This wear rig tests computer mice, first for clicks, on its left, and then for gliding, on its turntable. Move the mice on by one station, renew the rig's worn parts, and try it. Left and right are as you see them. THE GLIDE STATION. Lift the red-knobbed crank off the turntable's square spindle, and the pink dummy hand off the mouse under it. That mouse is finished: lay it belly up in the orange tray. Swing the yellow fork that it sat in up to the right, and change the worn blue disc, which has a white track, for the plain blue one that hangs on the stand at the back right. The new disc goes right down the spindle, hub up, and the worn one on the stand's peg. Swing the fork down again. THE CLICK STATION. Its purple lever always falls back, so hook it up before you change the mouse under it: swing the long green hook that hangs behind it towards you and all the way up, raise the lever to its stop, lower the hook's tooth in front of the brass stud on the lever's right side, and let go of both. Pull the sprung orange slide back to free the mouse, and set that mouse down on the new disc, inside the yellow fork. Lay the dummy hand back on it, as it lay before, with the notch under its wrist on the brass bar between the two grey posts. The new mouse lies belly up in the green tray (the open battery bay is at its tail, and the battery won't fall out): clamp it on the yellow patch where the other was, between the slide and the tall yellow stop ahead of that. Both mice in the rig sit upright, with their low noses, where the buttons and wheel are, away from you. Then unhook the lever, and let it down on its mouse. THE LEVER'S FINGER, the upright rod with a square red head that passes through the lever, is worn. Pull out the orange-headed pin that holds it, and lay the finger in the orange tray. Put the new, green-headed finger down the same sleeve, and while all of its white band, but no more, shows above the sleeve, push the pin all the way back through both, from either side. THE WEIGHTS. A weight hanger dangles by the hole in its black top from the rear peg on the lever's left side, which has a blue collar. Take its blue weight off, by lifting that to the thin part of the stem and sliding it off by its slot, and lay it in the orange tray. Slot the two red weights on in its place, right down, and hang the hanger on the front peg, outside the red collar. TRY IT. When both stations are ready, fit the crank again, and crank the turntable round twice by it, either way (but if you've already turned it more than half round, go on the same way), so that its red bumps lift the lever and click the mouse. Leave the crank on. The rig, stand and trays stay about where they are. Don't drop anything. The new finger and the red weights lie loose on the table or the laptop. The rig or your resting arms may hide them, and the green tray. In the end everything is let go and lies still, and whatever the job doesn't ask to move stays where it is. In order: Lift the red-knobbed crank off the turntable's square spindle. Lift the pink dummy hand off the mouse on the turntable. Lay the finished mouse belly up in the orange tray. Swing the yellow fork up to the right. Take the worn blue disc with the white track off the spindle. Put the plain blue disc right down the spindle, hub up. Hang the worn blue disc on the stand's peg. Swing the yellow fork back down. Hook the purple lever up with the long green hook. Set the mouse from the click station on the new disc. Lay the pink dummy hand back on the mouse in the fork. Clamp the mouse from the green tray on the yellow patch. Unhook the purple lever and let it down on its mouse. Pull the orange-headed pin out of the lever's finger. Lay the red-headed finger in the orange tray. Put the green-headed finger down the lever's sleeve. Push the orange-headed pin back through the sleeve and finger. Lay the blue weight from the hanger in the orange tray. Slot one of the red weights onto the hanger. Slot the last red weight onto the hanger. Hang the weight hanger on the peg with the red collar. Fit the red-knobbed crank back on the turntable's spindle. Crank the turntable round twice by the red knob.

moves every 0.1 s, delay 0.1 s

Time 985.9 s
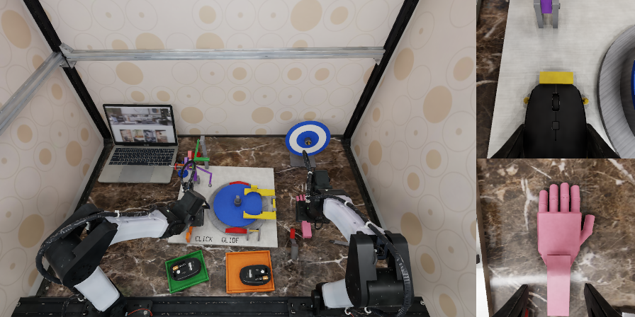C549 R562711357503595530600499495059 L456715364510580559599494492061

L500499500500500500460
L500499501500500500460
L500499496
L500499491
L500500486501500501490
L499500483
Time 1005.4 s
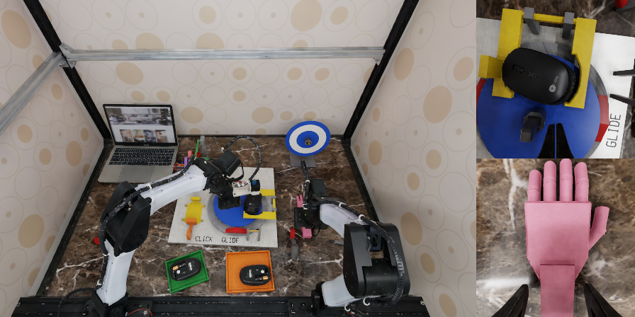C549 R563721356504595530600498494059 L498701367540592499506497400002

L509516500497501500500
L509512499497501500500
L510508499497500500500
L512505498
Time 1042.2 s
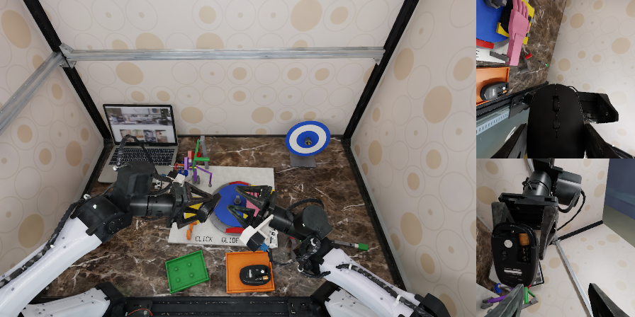C549 R494637339409477533531407521057 L477649333590539521534409523061

R485538559474504482495 L475545538528495535490
R483536567472506481500 L474546540529495537490
R484539569472508480500 L473550541529495539490
R487537568473509480500 L471555540528495541490
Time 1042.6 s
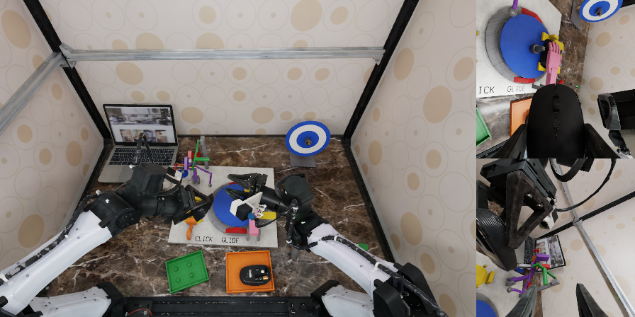C549 R489648359409501541518411541043 L471664342572560534561421507060

R488541569472510479500 L471554542528495541490
R490544566472511479500 L472547545530495539490
R493544561473510479500 L473541546531495537490
R499537536479507484500 L475534545530495534490
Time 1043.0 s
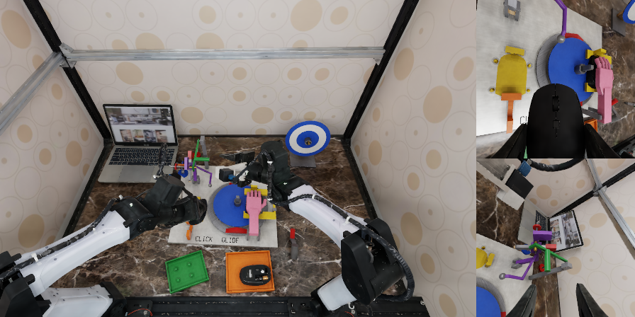C549 R483655382416526547509420560043 L464685349545576548587452495060

R504529515486504489500 L477528544529494532490
R507522498490502493500 L482520542527495525490
R505514496494500495500 L486515539526495520490
R503509498496500497500 L491510535524496512490
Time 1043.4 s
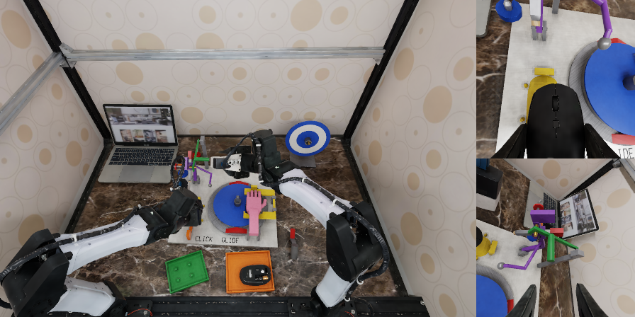C549 R484662389422540548505428569043 L458700358521575562598482489060

R502506498497499498500 L495506532522496506490
R502504499 L499503528518497502490
R502504499 L500502525515497500490
R501503499 L499502517510498501490
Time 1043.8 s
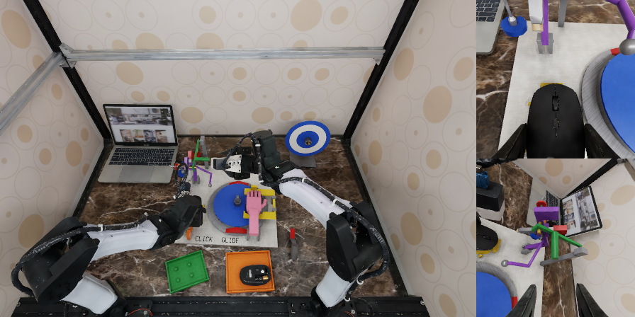C549 R484664389422542547504429570043 L457705364516566573599490488061

R501503499 L496503510505498502490
R501503499 L493503506502498503490
R501503499 L493502504502498503490
R501503500 L493502503502498503490
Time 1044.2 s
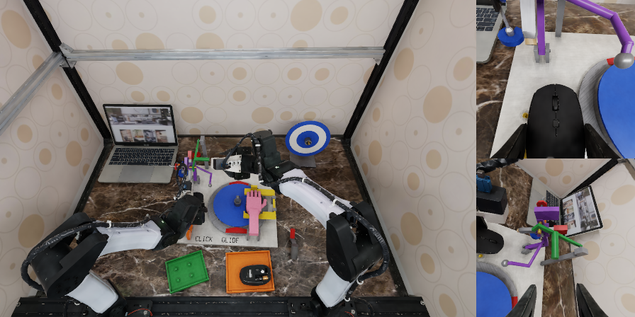C549 R484664389422542547504429570043 L458706367517562577599489487061

R501503499 L493502503502498503490
R501502500 L493502503502498503490
L493501503501498503490
L493501503501498503490
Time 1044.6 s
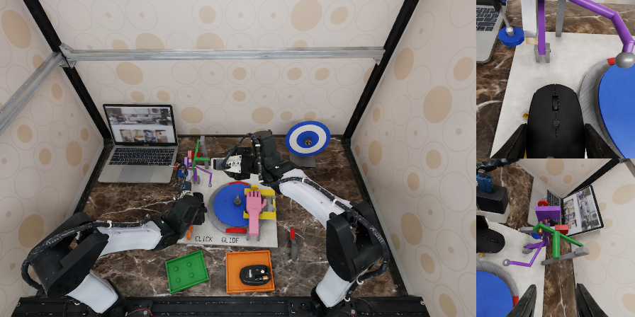C549 R484664388422542547504429570043 L458706367517562577599489487061

L493501503501498503490
L493501503501498503490
L493502503501498503490
R500502499 L493501503501498503490
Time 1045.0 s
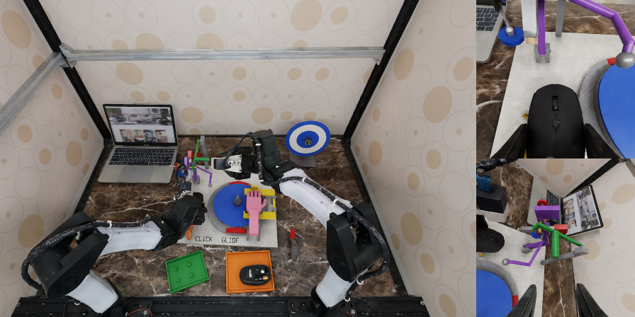C549 R484664389423543547504429570043 L458706367517562577599489487061

R499503499 L494501503501498503490
R499502499 L494501503501498503490
R499502499 L495501503501498503490
L494501503501498503490
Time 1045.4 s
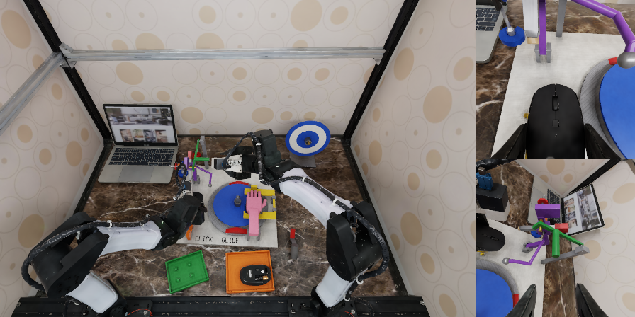C549 R485664389423543547503429571043 L458706367516562577599489488061

R499501499 L495500503501498503490
R498501499 L495500503502498503490
R498501499 L495499503502498503490
L495499503502498503490
L495499503502498502490
L495499503502498502490
L495499503502498502490
L495499503502498502490
L495499503502498502490
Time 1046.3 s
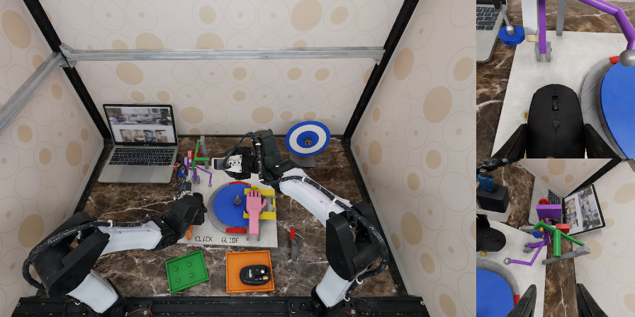C549 R484665389422543546503430571043 L458707367516562577599490487061

L495499503502498502490
L496499503
L498498503
L499498502
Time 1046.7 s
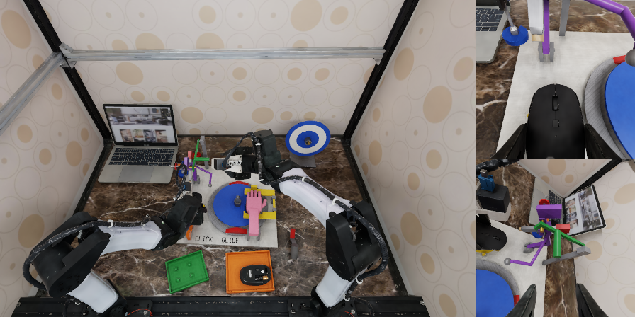C549 R484665389422543546503430571043 L457707367514562577599492488061

L498497502504500500490
L497496503507501500490
L498496503506501500490
L500494504505501499490
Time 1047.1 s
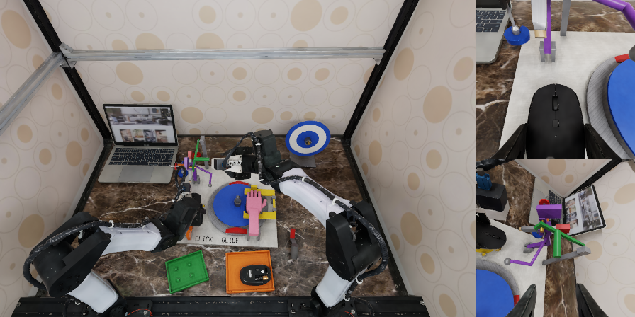C549 R484665389422543546503430571043 L456708367514561578599493488061

L502493504504500499490
L501495503503500499490
L501496502
L501496502
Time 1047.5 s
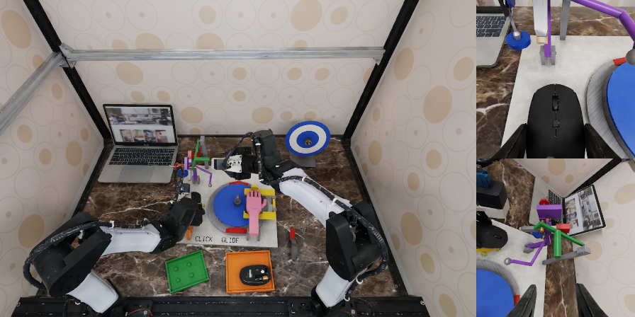C549 R484665389422543546503430571043 L456707368515558580599493487061

L501497502
L501497502
L501497502
L501497502
L501497502
L501497501
L500498501
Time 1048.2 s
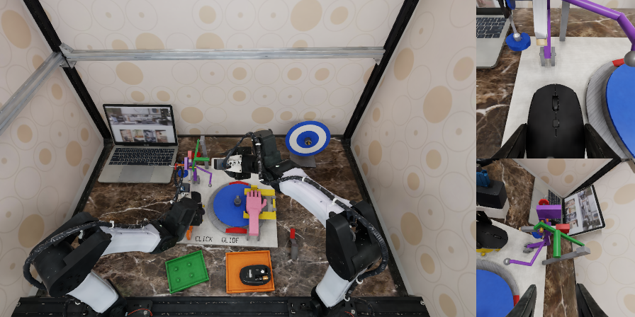C549 R484664389422543546503430571043 L456707368515558580599493487061

hold
hold
L501505499
L501512497500500501490
L501519495
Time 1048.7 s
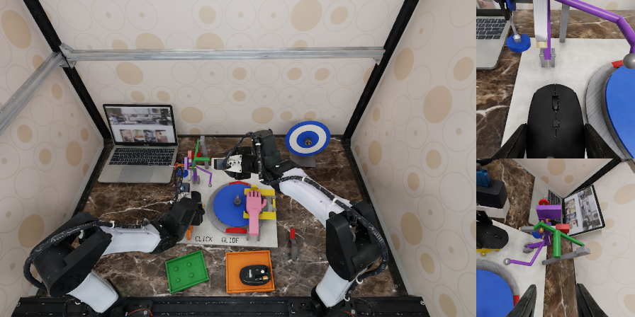C549 R484664389422543546503430571043 L456707368515557581599493487061

L501521493499500502490
L502513496
L502510496
L500513489496502502490
